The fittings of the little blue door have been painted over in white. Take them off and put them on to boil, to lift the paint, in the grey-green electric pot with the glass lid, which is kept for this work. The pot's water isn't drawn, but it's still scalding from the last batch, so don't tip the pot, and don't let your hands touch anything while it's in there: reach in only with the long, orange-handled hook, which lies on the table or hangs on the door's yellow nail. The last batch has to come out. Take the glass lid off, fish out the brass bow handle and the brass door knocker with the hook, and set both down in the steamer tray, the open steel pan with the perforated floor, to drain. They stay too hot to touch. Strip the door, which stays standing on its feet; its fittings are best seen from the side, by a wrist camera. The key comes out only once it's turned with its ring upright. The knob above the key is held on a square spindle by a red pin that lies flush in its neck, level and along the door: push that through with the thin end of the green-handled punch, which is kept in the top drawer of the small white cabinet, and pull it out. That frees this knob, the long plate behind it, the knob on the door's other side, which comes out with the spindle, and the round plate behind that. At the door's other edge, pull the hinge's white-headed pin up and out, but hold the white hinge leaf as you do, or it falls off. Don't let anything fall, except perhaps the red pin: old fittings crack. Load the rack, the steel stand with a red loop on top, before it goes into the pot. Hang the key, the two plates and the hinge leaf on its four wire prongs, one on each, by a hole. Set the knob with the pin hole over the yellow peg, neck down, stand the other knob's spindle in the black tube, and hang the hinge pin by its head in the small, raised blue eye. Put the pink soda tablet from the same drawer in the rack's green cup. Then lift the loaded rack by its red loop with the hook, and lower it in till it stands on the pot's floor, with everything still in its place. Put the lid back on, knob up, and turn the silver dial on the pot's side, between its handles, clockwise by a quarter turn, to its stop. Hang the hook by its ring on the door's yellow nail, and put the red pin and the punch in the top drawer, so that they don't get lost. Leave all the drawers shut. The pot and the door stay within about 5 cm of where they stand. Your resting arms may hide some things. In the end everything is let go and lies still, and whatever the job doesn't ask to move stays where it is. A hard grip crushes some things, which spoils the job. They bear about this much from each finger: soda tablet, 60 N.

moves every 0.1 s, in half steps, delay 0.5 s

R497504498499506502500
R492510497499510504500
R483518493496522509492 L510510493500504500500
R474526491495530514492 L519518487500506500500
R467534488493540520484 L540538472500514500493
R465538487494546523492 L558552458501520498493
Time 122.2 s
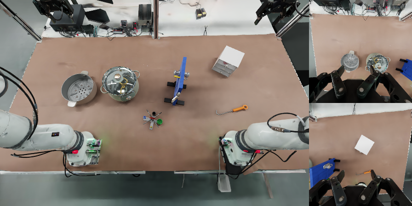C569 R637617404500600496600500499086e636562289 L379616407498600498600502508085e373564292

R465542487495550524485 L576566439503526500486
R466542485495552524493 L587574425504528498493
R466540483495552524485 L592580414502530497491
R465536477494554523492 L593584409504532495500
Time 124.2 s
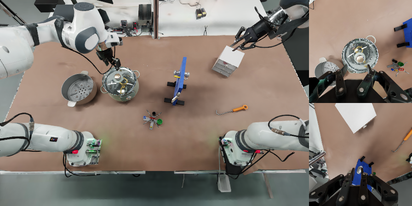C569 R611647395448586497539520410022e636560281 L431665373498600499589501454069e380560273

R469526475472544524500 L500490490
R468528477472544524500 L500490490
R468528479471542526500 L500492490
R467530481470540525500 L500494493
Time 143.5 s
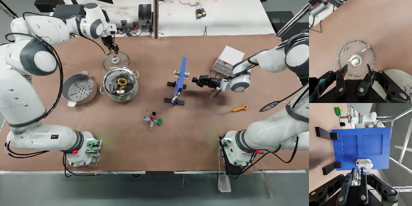C569 R566697374402500519500400500022e639583326 L413701438506600502584496445066e378591329

L529462402499518477500
L532460397500520476500
L537460391500522473500
L525466407501516478500
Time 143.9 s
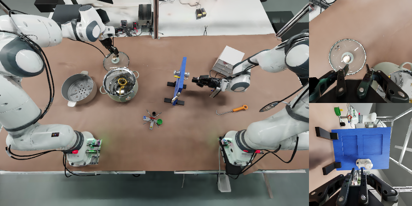C569 R566697374402500519500400500022e639583326 L418698427517599500577487438060e375583323

L519468412500514483500
L517470421500512483500
L520472425500512483500
L516476430501510486500
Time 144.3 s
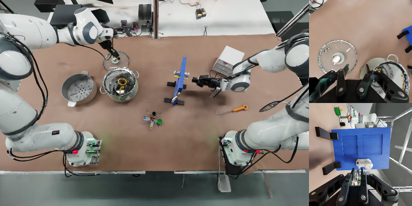C569 R566697374402500519500400500022e639583326 L424694417528596497568478430060e373578317

L513478435499508487500
L507482446500506490500
L504484451500504490496
L504484454499504492500
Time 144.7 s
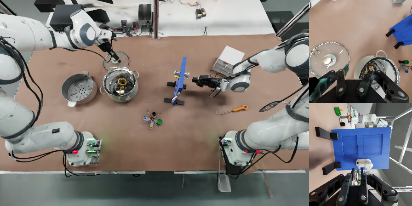C569 R566697374402500519500400500022e639583326 L428690409536593495560473425060e372573311

L505484452499504492500
L506482450499504492500
L508480449500504490500
L504482454499504492500
